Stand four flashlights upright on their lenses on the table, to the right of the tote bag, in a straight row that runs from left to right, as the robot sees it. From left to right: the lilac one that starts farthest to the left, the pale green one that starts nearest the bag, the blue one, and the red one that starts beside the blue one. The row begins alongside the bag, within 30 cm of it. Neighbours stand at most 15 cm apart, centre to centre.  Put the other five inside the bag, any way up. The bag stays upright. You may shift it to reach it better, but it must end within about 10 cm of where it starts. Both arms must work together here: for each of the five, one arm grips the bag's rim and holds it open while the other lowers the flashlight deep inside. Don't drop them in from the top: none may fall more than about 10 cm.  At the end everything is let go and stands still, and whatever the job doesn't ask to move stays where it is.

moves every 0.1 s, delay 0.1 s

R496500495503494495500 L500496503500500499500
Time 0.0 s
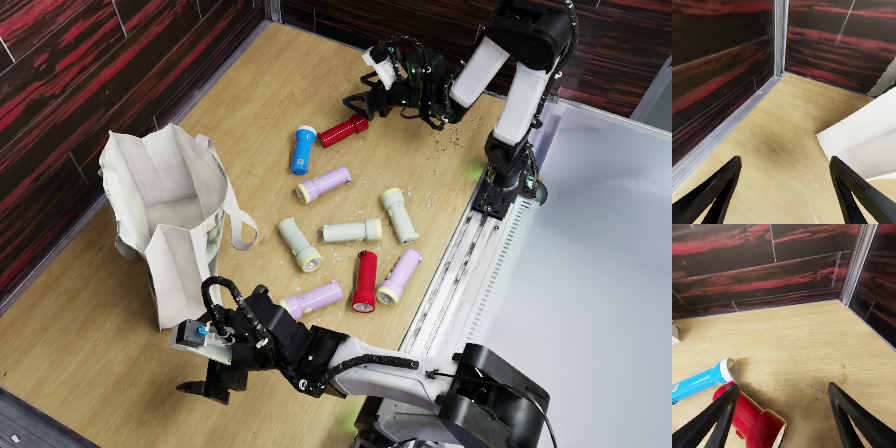C558 R513721482414530542546512588090 L442708321408539508505493600089

R492500491506488491500 L500492507499501498500
R487499487509482488500 L500487510499501497500
R484495485511479487500 L498480512499501497500
R485498482511478485500 L497477512499500496500
R487502480510477483500 L498479511498500495500
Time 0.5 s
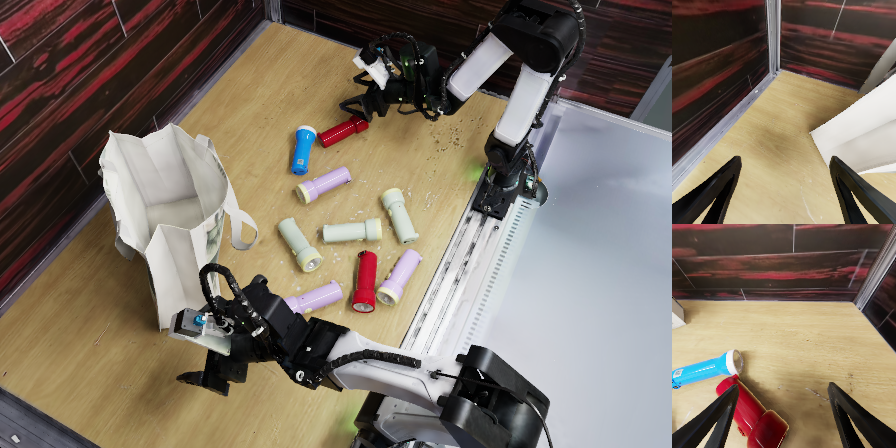C558 R509721480413537532535501594090 L442705324410542510509494599089

R488504478510477483500 L500481512497500494500
R488504477510476482500 L501482513497500493500
R489504476510476482500 L501481513496500493500
R490503477510476483500 L501480512496500493500
R491504477510477483500 L501480511496500493500
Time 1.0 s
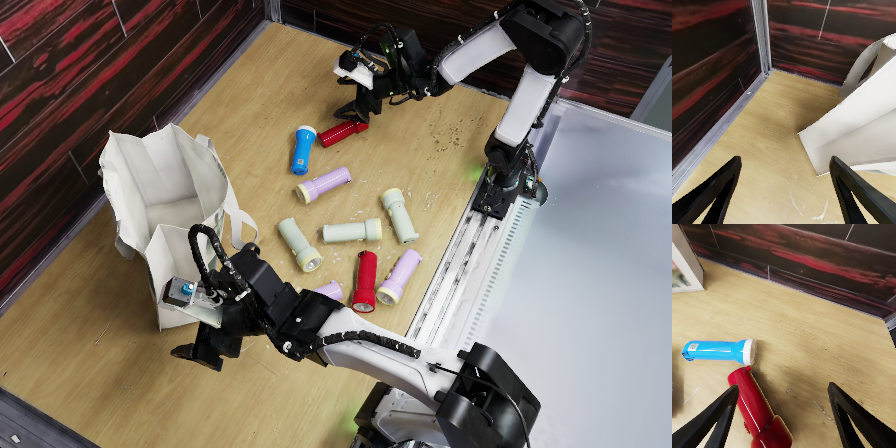C558 R503721474415551515508484598090 L442697331414549513512496599089

R493508478509477482500 L502480511496500492500
R493510478508477481500 L502480512496499492500
R494512478508477480500 L502480512496499492500
R495512478508476480500 L502480511495499492493
R496511478508476481500 L502481509495499492493
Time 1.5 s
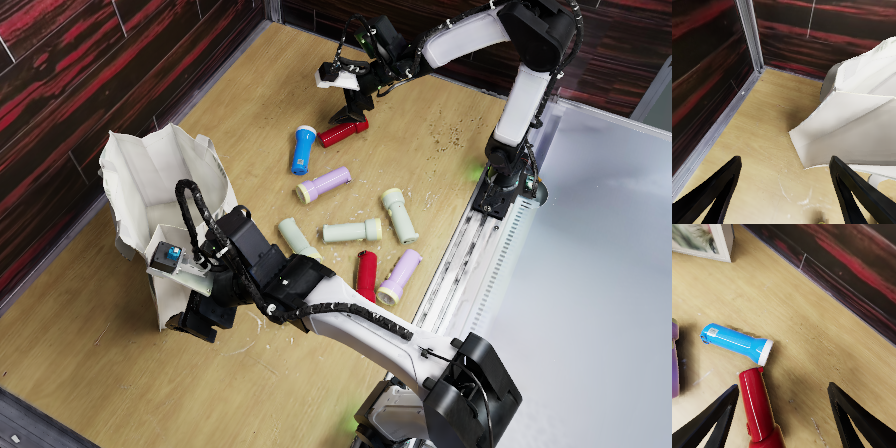C558 R497720468424565502479473594090 L441688339419556514516498599088

R498511480509477481495 L502481510495499492479
R499511481509478480495 L503481510495500492482
R500511482509478480492 L503482511495500492475
R500510483509478480494 L503483512495500492484
R502510483509479479491 L504485513495501492476
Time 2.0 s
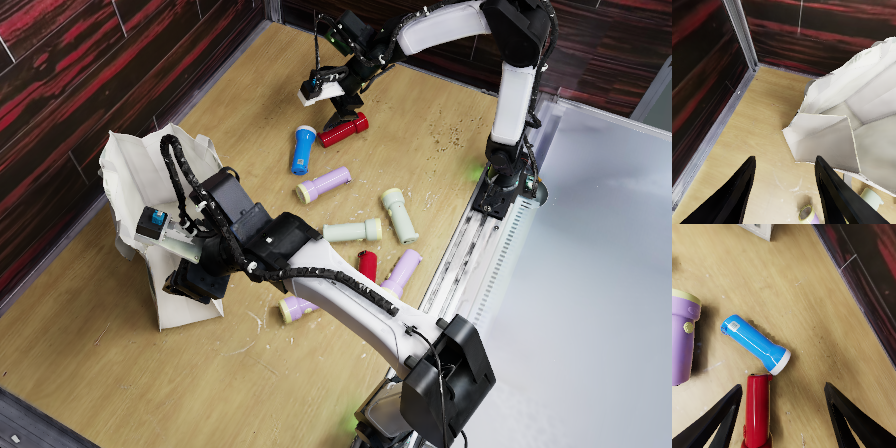C558 R491721462439579492449469580081 L441680345424564514518500598055

R502510482509479479494 L504485514496501492484
R502509482509478479491 L505486515496501492485
R504508483509478479494 L505487517496502492492
R505508484510479478495 L505489518496502492495
R506507484510479478500 L506491518495502491500
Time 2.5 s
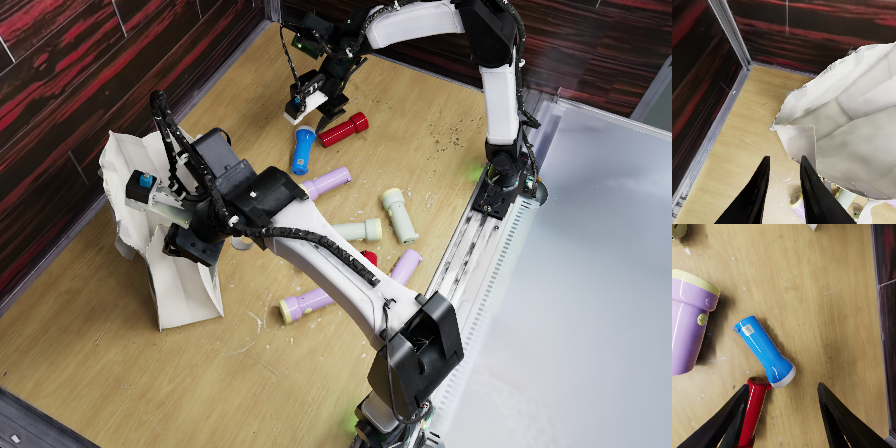C558 R486721457458590490425472560068 L441673353430570514521502598029

R506507484510479478500 L505493518495502491500
R507507484510479477500 L505494518495502491500
R508508485509480477500 L504499516495502492500
R511510487509481478500 L503503513496501492500
R515510490507485480500 L503505509496500493500
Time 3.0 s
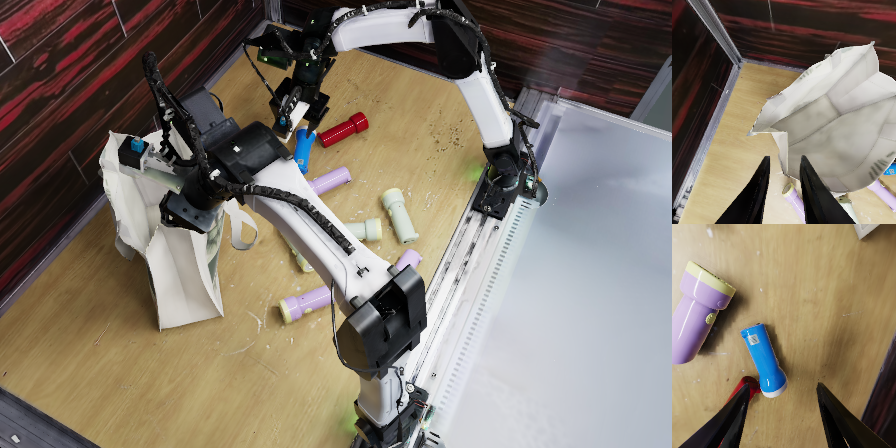C558 R479721451476597495409480536067 L440669362436575514525504597029

R518512494505488482500 L502506505497499495500
R517512496503490484500 L502506502497499496500
R515513497502491486500 L502506501498499497500
R513513496502491487500 L500505502
R512513494502491487500 L499505503
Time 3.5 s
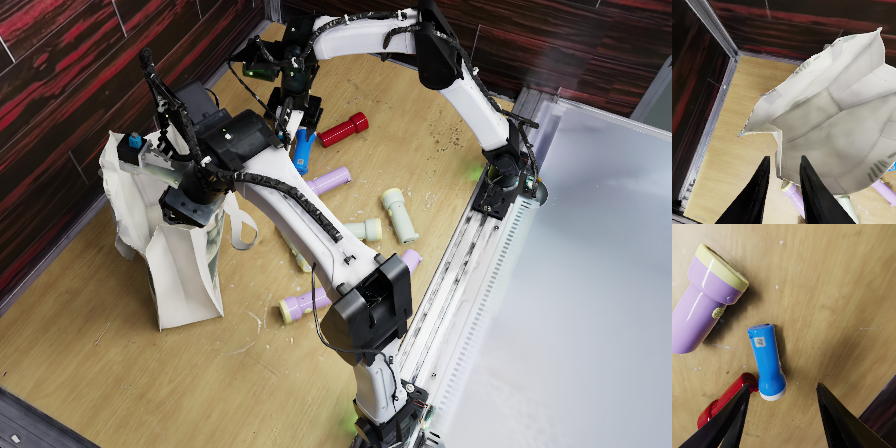C558 R479724450489599499403490523067 L440671364440579511525506597029

R511512494502491488500 L498504503
R512509495501493490500 L499504503
R514507497500496491500 L499504503
R514504498499497493500 L499503503
R512504498499498493500 L499503503
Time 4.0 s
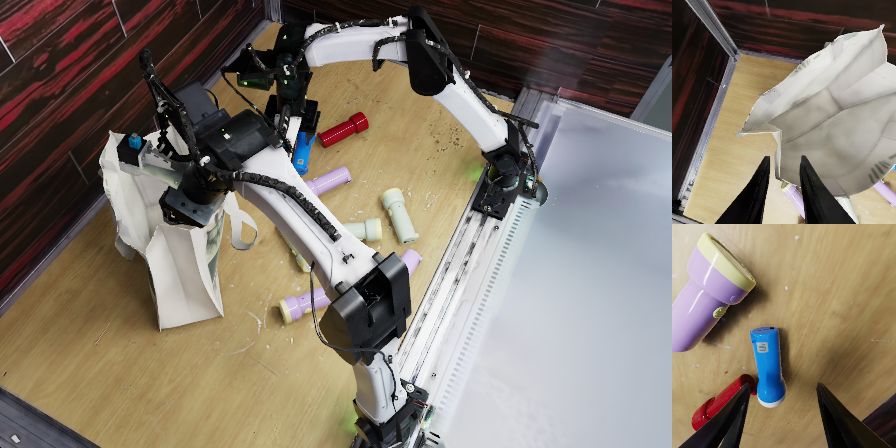C558 R479727449495600501401494516067 L440671364440579511525506597029

R512504498499498493500 L499503503
R512504498499498493500 L499503503
R512504498499499494500 L499502502
R511504498499499494500 L499502502
R511504498499499494500 L499502502
R511504498499499494500 L499503503
R511504498499499494500 L499503503
R511504498499499494500 L499502502
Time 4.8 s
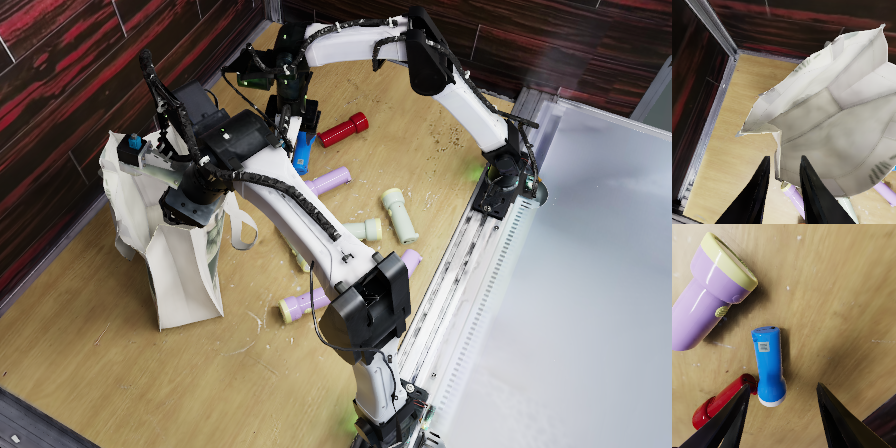C558 R479727449495600501401495515067 L440672365440580511525506597029

R510504498499499494500 L499501502
R508504498499499495500
R505503499500499497500
R503501499
hold
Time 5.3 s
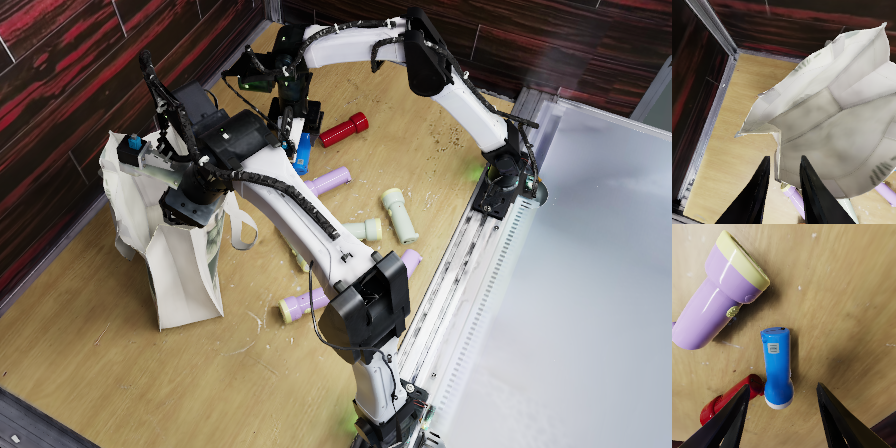C558 R482728448500600500401500515067 L440672365441580511525506597029

hold
hold
L500498501
L500497500
L500498499
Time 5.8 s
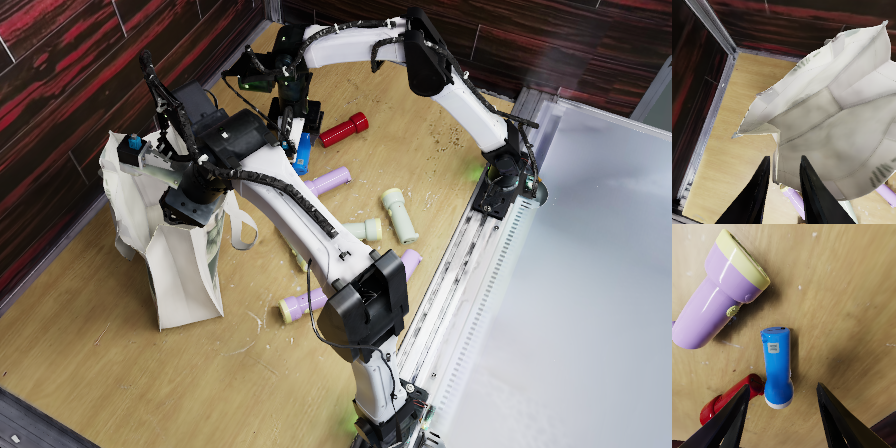C558 R482728448500600501401500514067 L440672365441580510525506597029

hold
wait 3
R503513494
R506527487500501500500
R503523488
R492516493500502506500
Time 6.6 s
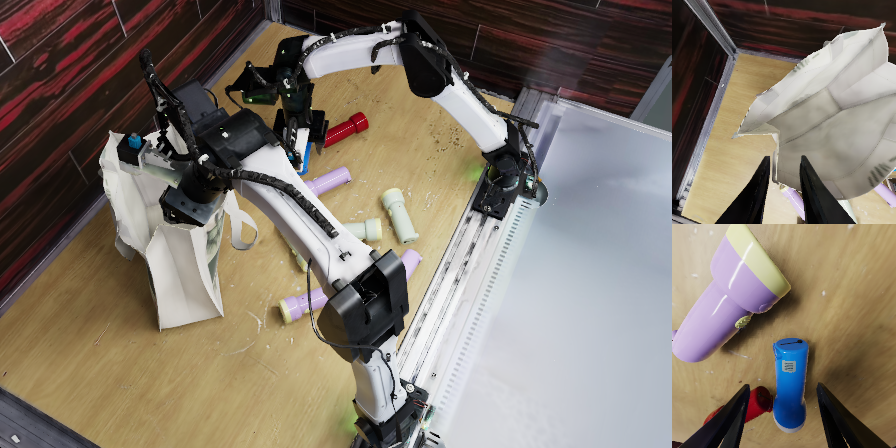C558 R487736446507600500401507513067 L440672365441580511525506597028

R483510500501503510500
R485514502501503509500
R488515502500503507500
R487507503500503507460
R488504503500503506460
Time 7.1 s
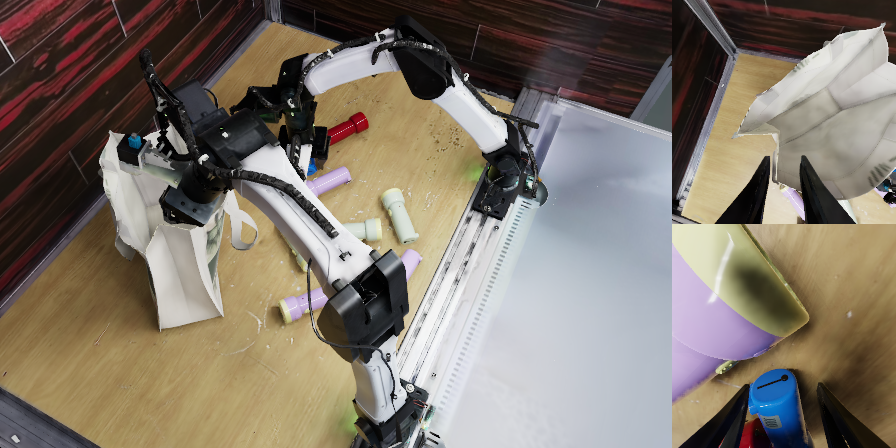C558 R486743444505600500401505512058 L440672365441580511525506597028

R493503502500503504460
R496502501500503503467
R496502501500503502467
R496502502500503502467
R488489502498505506490
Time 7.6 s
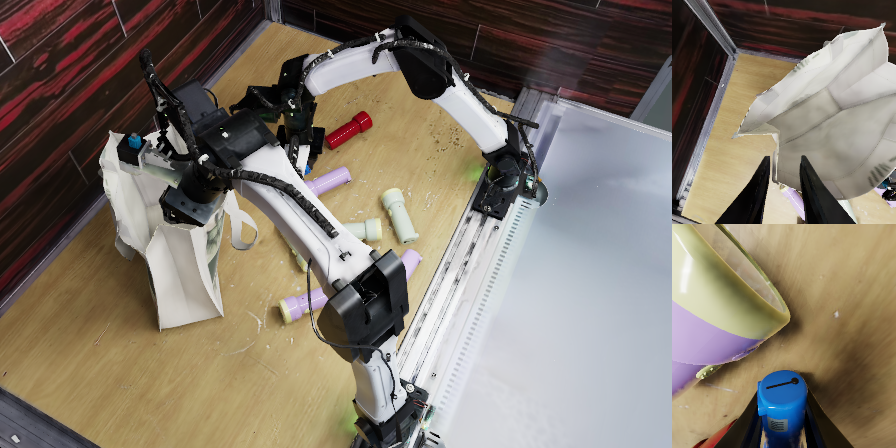C558 R484743444502600501401502512035 L440672365441580511525506597028

R480476501496507509490
R461463501492508513490
R445452501489508516490
R441453505485509518490
R451464507482510515490
R472475509480511512490
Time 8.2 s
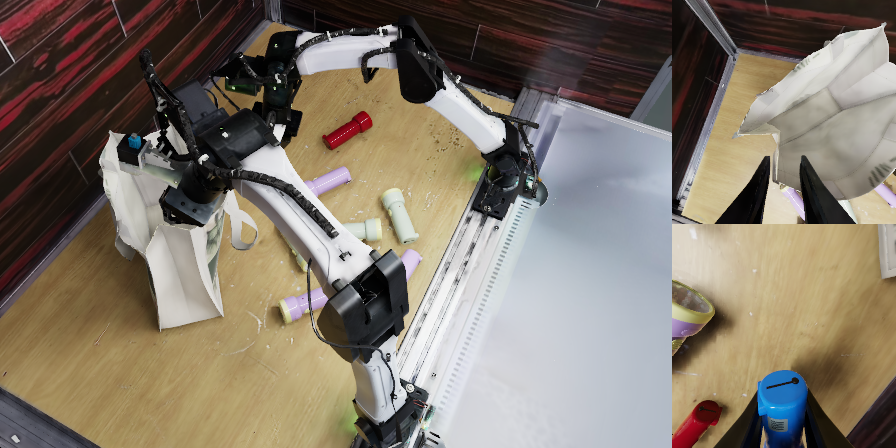C558 R467728445482598493403484519035 L440672365441580510525506597028

R483479511479513512490
R495479512478514513490
R495470514479515518490
R493456516481516525490
R489446518483517530490
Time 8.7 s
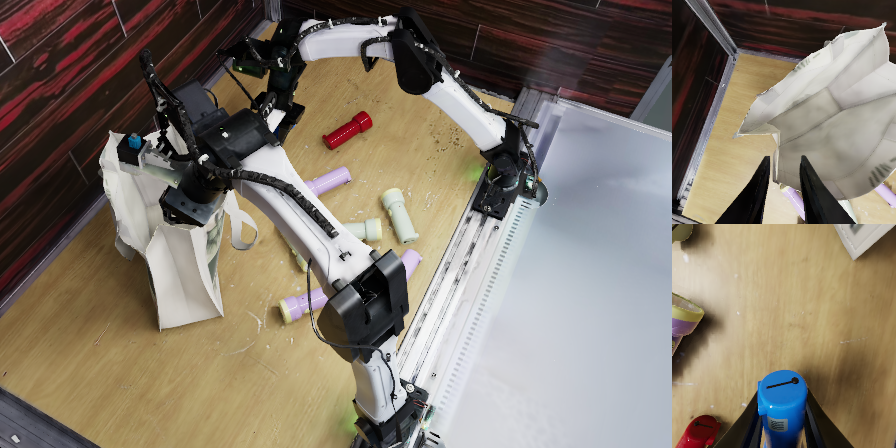C558 R468730451477594475409487538035 L440672365441580510525506597028

R489447519483517531490
R489452521483517530490
R491458521483516530490
R493459522483516529490
R493458522484515530490
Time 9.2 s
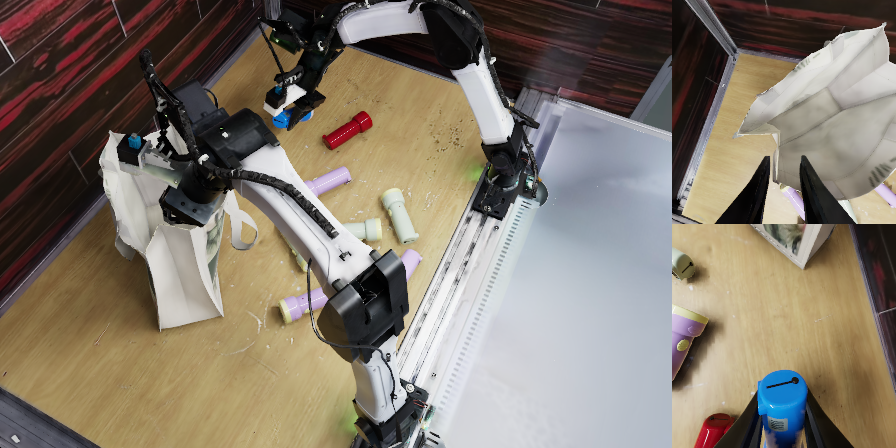C558 R474723458451581467424480562035 L440672365441580510525506597028

R491455523485515531490
R489455523485514532490
R489455523485513532490
R487456523485512532490
R486456523485512532490
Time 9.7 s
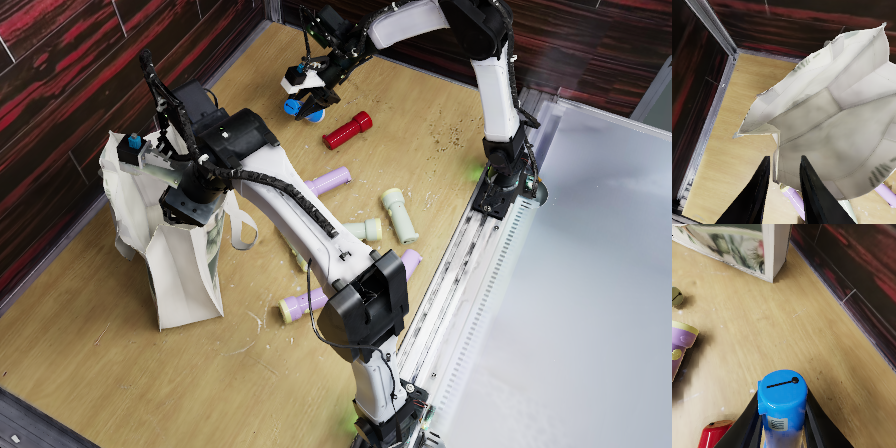C558 R479722465429562466445481581035 L440672365441580510525506597028

R485455523486511532490
R486453524486511532490
R488452525487512532490
R491454526487512531490
R494461526487512529490
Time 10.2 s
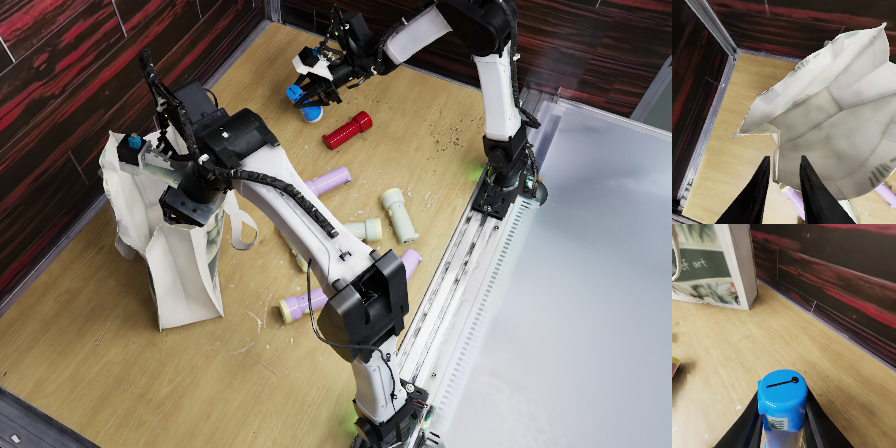C558 R478719473411537472466488593035 L440672365441580510525506597028

R497465525488511527490
R498466519492508523490
R499468514495505521490
R498471511498503519490
R500478510499502517490
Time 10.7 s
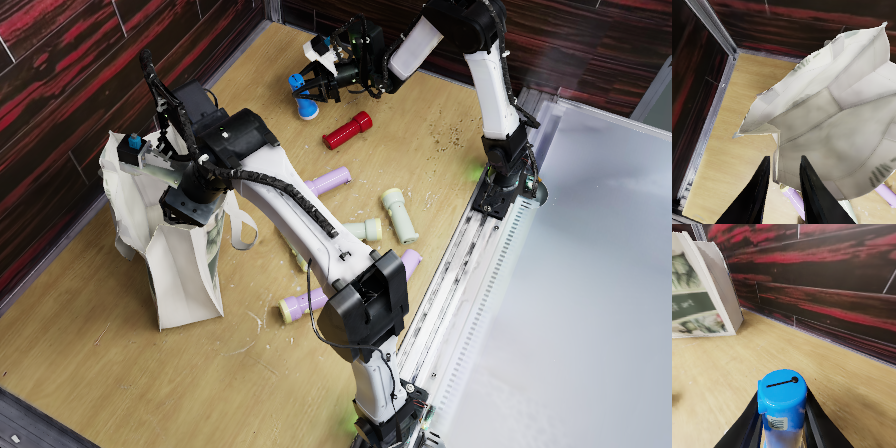C558 R478717479403516481480499598035 L440672365441580510525506597028

R502483509499502515490
R503484509500502515490
R503484508500502515490
R502482507501501514490
R502480506503501512490
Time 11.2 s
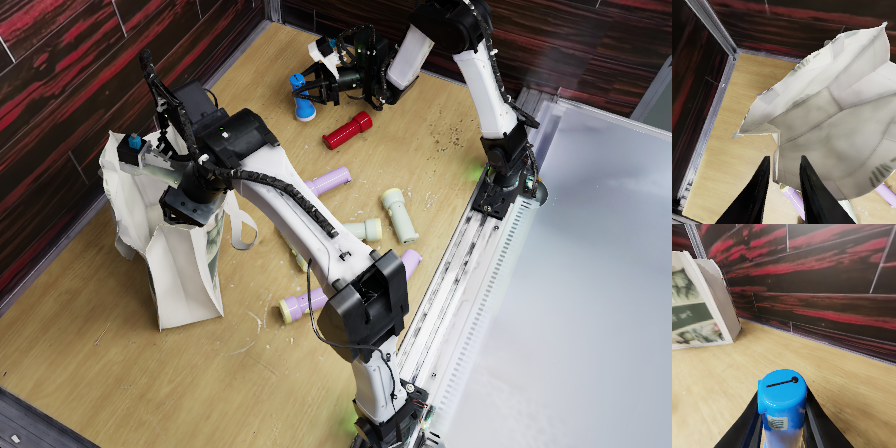C558 R478719481402507483483504598035 L440672365441580510525506597028

R502477505504501510490
R502478504505500509490
R502480504504500509490
R502480504504500508490
R502481504504500508490
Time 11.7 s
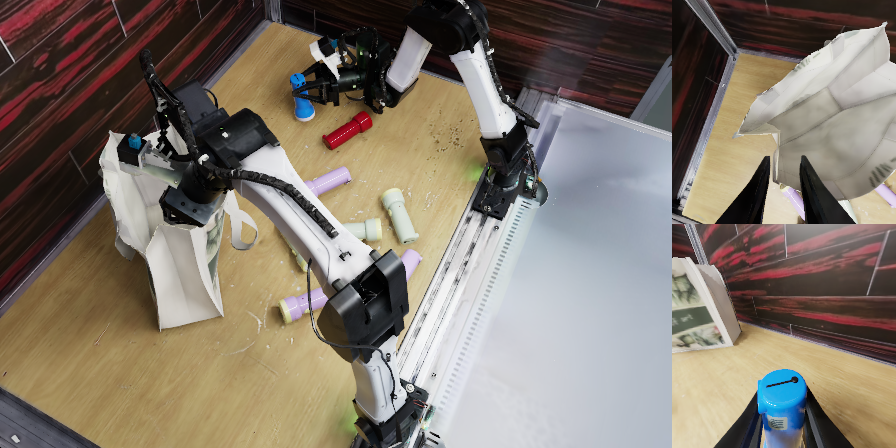C558 R478718481402504483483505598035 L440672365441580510525506597028

R502482504504500508490
R502482504504501508490
R502482504504501508490
R502483504504501507490
R502483504504500507490
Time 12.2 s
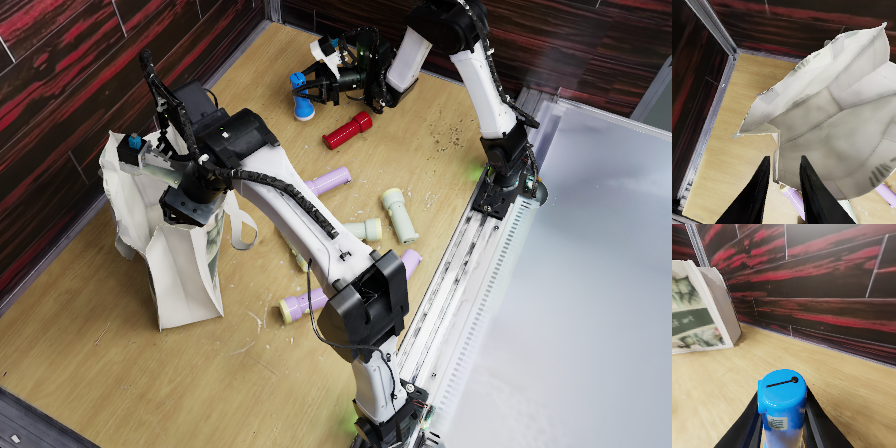C558 R478718481402504483483505598035 L440672365441580510525506597028

R502484504504500507490
R502484504504501507490
R502483504504501507490
R502483505504501507490
R502483504504500507490
R502483505504500507490
R502483505504501507490
R502483504504501507490
R502483504504501507490
R502483504504500507490
R501483504504500507490
R501483504505501507490
R501483504505501507490
R501483504504501507490
R501489504504500507490
R501495504504500507490
R501500504505500507490
R501502505505501507490
R501498505505501508490
R501502505504501507490
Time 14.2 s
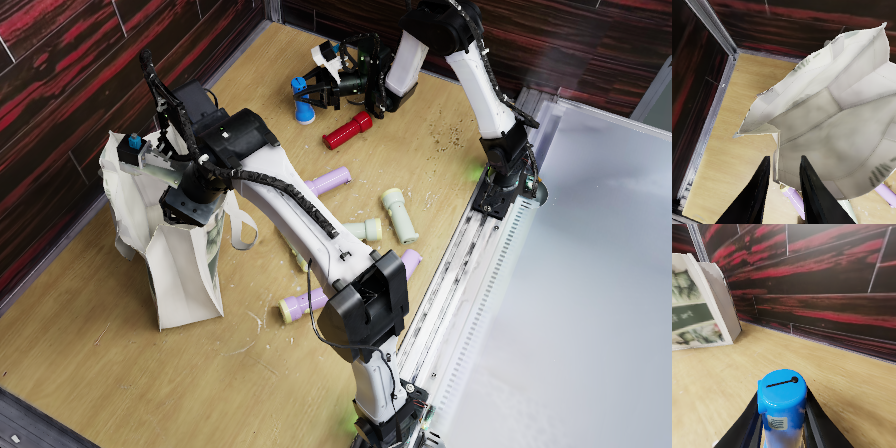C558 R478721481402502483483503598035 L440672365441580510525506597028

R501502505502501505539
R501502505501501503539
R501501506500501502532
R500494506501501503500
R500492506502501504500
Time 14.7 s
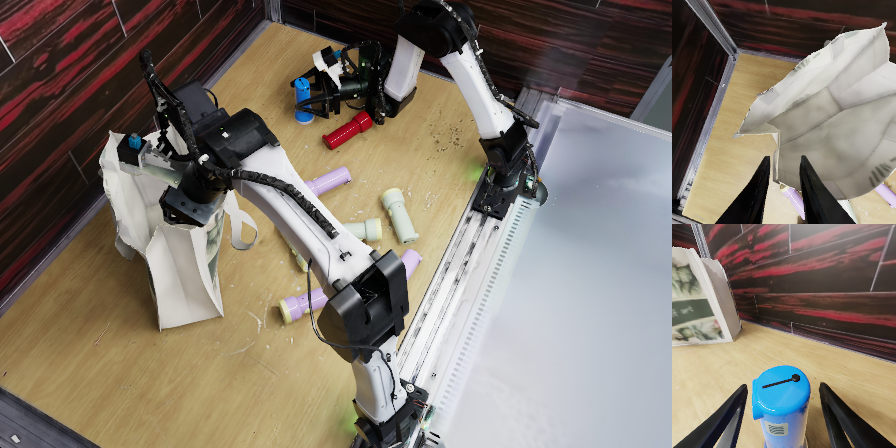C558 R479724481402501482482502598072 L440672365441580510525506597028

R500492506502501504500
R500491506502501504500
R513484508502503502500
R526478511501505501500
R527476511501505501500
R530467510505503502500
R533469506507500501500
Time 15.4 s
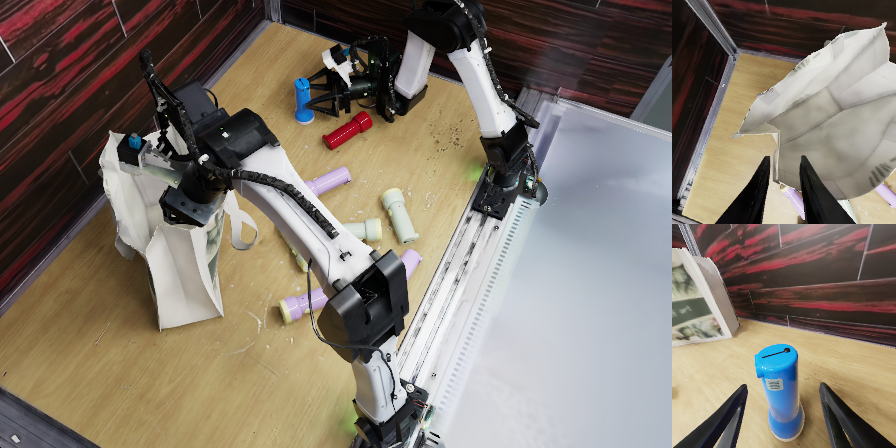C558 R486724483401506487487507599072 L440672365441580510525506597028

R541474502507497498500
R536476492509496492500
R528479479510494487500
R517483468511493482500
R509491463510493479500
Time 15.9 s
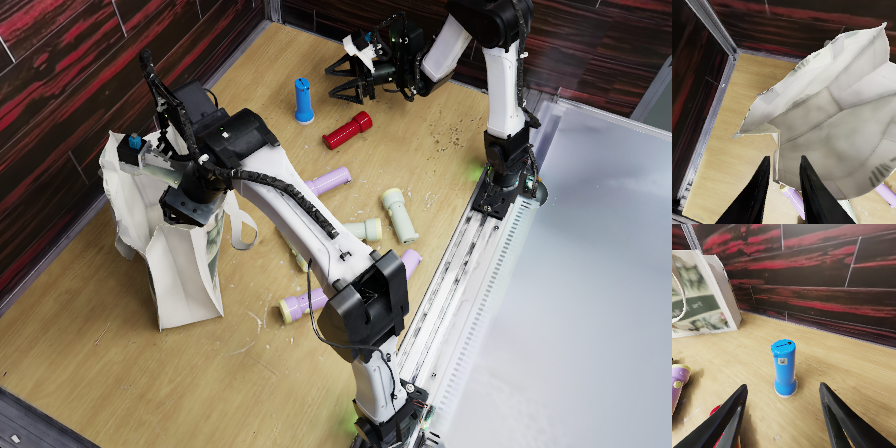C558 R499715482402517488488501599072 L440672365441580510525506597028

R505503463508494475500
R503506468508495473500
R502504473509495473500
R502501475510495474500
R503502474511496474500
